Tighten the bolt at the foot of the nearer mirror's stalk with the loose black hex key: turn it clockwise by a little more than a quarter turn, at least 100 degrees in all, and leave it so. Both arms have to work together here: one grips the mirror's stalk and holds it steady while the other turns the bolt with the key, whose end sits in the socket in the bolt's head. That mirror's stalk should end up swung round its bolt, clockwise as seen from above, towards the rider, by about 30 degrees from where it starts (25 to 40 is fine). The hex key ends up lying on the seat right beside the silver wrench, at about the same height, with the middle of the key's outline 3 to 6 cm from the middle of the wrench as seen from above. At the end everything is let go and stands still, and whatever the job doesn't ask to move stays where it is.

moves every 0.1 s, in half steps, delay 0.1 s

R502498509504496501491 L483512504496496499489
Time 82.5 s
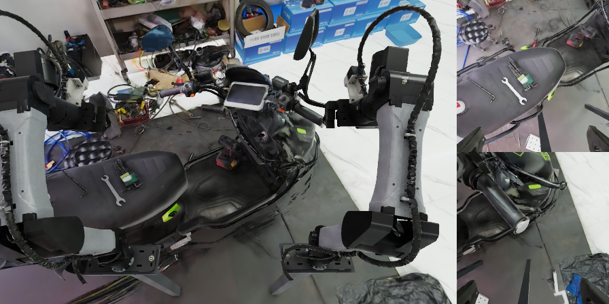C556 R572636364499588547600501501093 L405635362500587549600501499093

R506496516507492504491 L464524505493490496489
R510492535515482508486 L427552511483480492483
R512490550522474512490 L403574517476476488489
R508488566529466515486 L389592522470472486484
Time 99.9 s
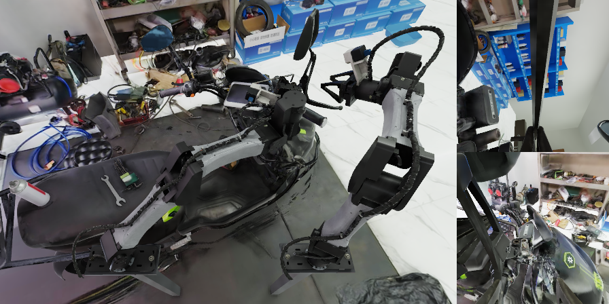C556 R569635401429531564568507573050 L538638408500496600514401496004

L495464495504500491500
L495468495504500493500
L495470495503500495500
L495470495503500495500
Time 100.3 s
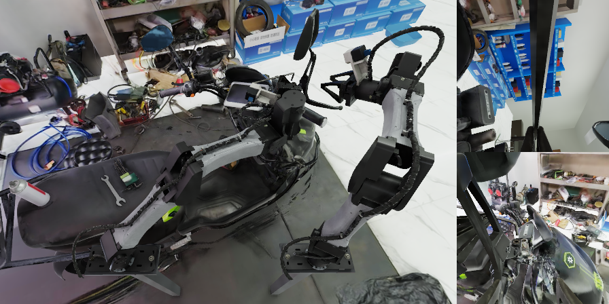C556 R569635401429531564568507573050 L538637408500495600512401495004

L495470495503500495500
L495470495503500495500
L495470495503500495500
L495470495503500495500
L495470495503500495500
L495472495
L497476495
L497480495
L495480497
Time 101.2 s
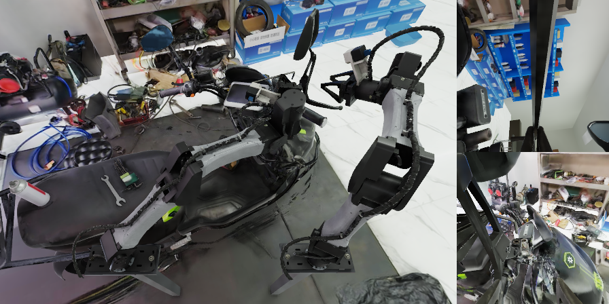C556 R569635401429531564568507573050 L538636408500495600511401495004

L495484497
L497484497
L494484499
L497486497
L499488498
L501494496500502500500
L503498497
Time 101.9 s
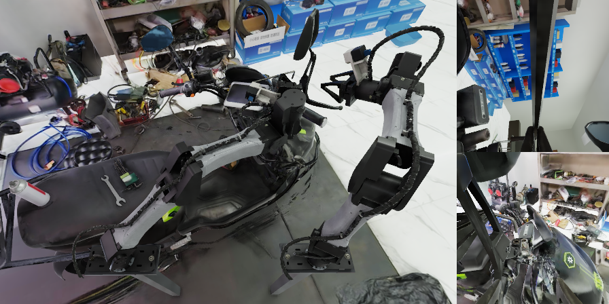C556 R569635401429531564568507573050 L538635408500494600510401494004

L507506496498504500500
L509512496496504501500
L507514496
L507518498495502503500
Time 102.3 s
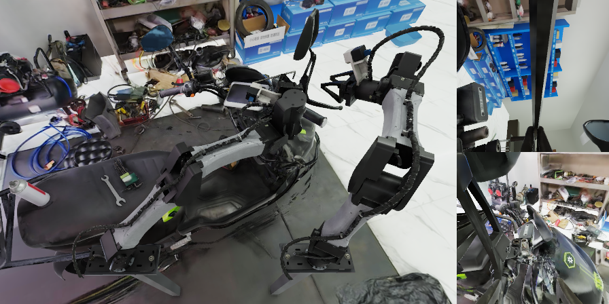C556 R569635401429531564568507573050 L538635407500494600509401494004

L504516499495502503500
L504516499495502505500
L504516501495502505500
L504514501495502505500
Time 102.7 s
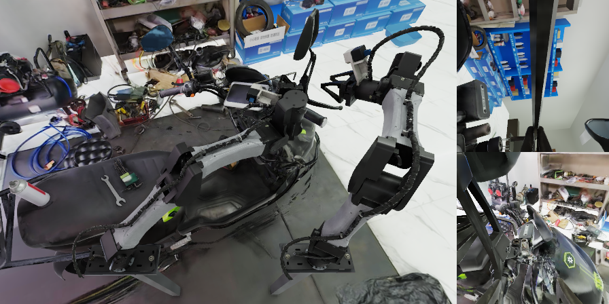C556 R569635401429531564568507573050 L538636407500495600508400495004

L504512501497502505500
L502510500
L502508500
L502508500
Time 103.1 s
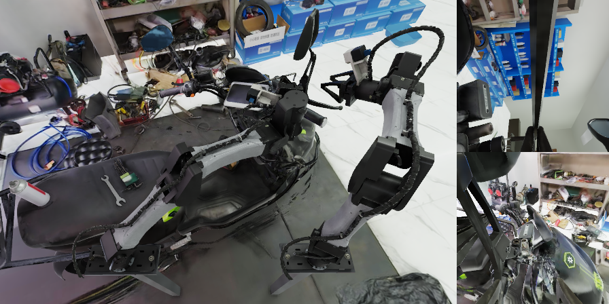C556 R569635401429531564568507573050 L539636407501496600509400496004

L502508500
L504508501
L502508500
L502508500
L502508500
L502508500
L502508500
L502508500
L502508500
L502506500
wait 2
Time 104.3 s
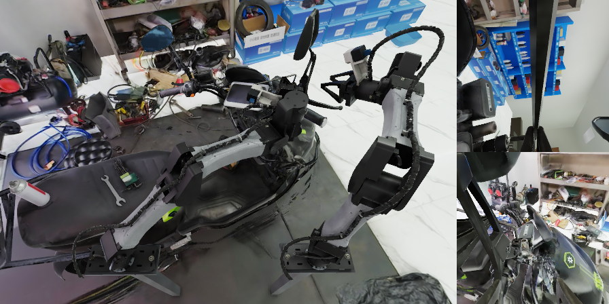C556 R569635401429531564568507573050 L539637407501497600510401497004

hold
hold
L500502500498500500490
L502506500
L502510500496502499496
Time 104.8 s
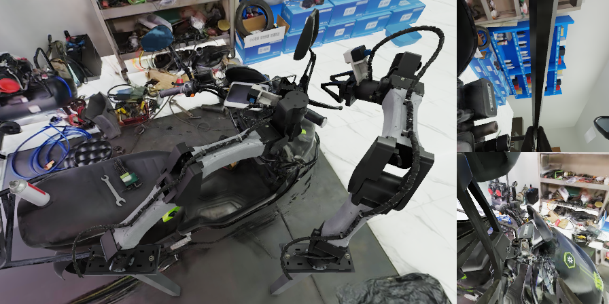C556 R569635401429531564568507573050 L539638407502498600511401497004

L502512499494502499496
L502516499494502499496
L502520499494502500496
L502518499495500503496
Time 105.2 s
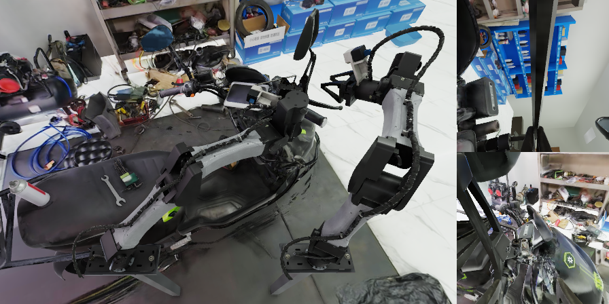C556 R569635401429531564568507573050 L539638407502499600510400498004

L502518500495500503496
L505518497495502503496
L507516496
L510516494497502505496
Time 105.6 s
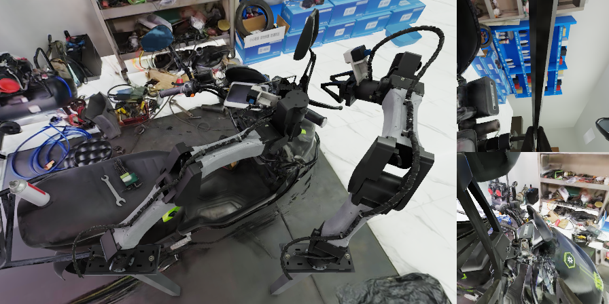C556 R569635401429531564568507573050 L539638407502499600509400499004

L513516491
L513514489
L513514489497504503496
L515512489
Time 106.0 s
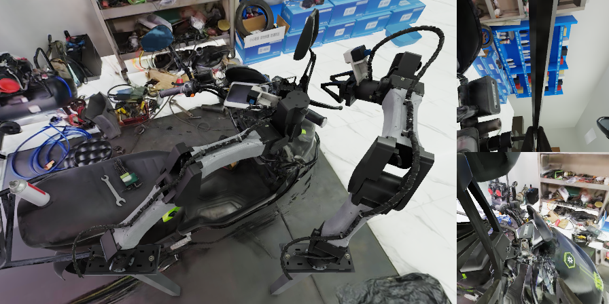C556 R569635401429531564568507573050 L539639406502500600509400500004

L516512487
L516510487
L516510487
L516510487
L516510487
L516510487
L516510487
L516510487
L515510489
L515510489
L515510489
L515510489
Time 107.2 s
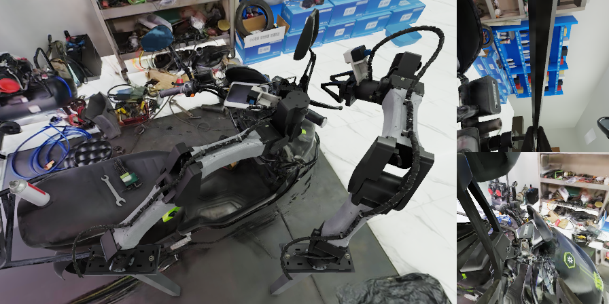C556 R569635401429531564568507573050 L539639406502500600509400500004

L515510489
R495496495500504500500 L502518500497500505496
R490490489500508500500 L490528514494494507496
R474482479499516498500 L488528514493494504496
R464470470500526494500 L488530516489494501497
R454460476500538490500 L485532517488494499497
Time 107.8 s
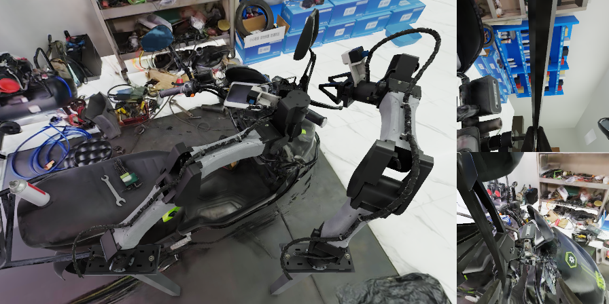C556 R566635400431531565570508571050 L539639406502501600508400501004

R453458488502548490500 L483534518486492497497
R464476514502554492500 L483536520487492495497
R477496535500556494500 L480538522485492494497
R498510549497546497500 L480540522485492494497
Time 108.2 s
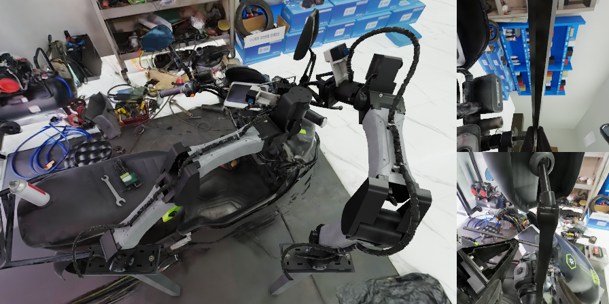C556 R553628396442533574579502561050 L539639407503506600504400506004

R510514550499536498500 L480540522485492494497
R519512540500526500500 L480540522485490494497
R517512531500518500500 L480540522487490495497
R516510520500514500480 L483540518488492497497
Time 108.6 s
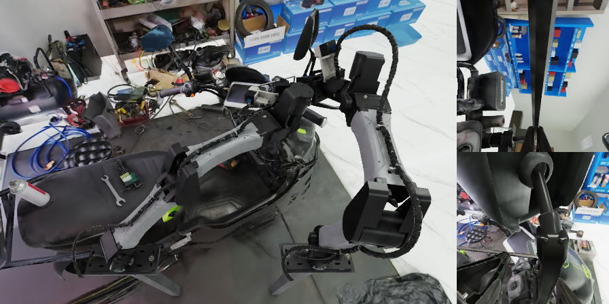C556 R551629401452535581586501550050 L538640407504512599498401512004

R513508514500512500480 L485538517490494498496
R510506511500510500460 L491528510494496500497
R510506509500508500469 L497520505496498501497
R503506505500504502486 L500510500498498500497
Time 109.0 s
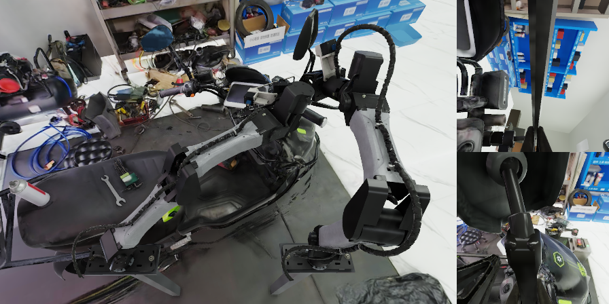C556 R553630403456535583588500547013 L538640407504515599492401515004

R499506504499502504489 L503500495499500498496
R499506504499502504489 L503498497
R499506504499502504489 L501494496500498498497
R500506502 L501494496
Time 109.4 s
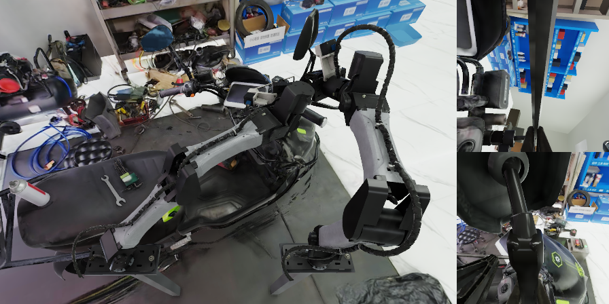C556 R553630403457535583588499547012 L538640407504516599491402516004

R500506502 L503496497
R499506504499502506490 L503496497
R500506502499502506490 L503496497
R500506502 L503496497
R499506504499502506490 L503496497
R500506502 L503496497
R500506502 L503496497
R499506504 L503496497
R499506504 L503496497
R500506502 L503496497
R500506502499502506490 L503496497
R500506502 L503496497
R499506504499502506490 L503496497
R499506504499502506490 L503496497
R500506502 L505516497499500504497
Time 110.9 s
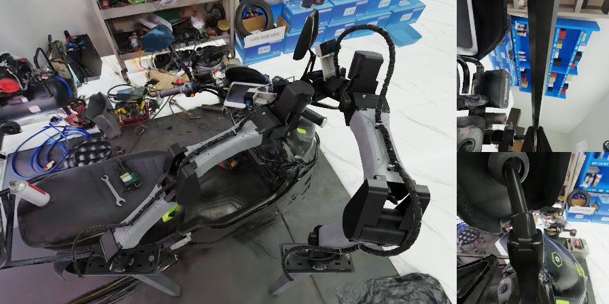C556 R553630403457535583588499547012 L538640407505516599491402516004

R500506502 L507536498494502509497
R499506504 L506552500492502515497
R500506502 L506568500489502520497
R500506502499502506490 L503568503489502520497
R499506504 L503568505489502520497
R500506502499502506490 L503566505489502518497
